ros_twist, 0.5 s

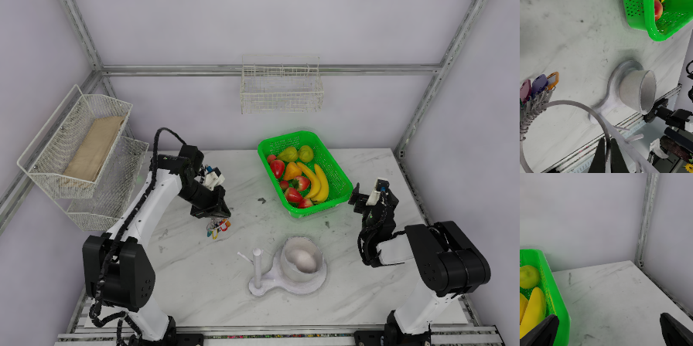R 424 -325 153, 95 -30 -6, -30 -95 3, 92. L 303 146 200, -1 -58 -82, -6 -81 58, 4. Camera -127 58 889, 65 -1 -76, -1 -100 0

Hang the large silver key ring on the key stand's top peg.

right_twist: {linear: {x: 0.000, y: 0.000, z: 0.000}, angular: {x: 0.00, y: 0.00, z: 0.00}}
right_gripper: {position: 0.092}
left_twist: {linear: {x: -0.059, y: 0.004, z: 0.023}, angular: {x: -0.26, y: 0.45, z: 0.49}}
left_gripper: {position: 0.000}
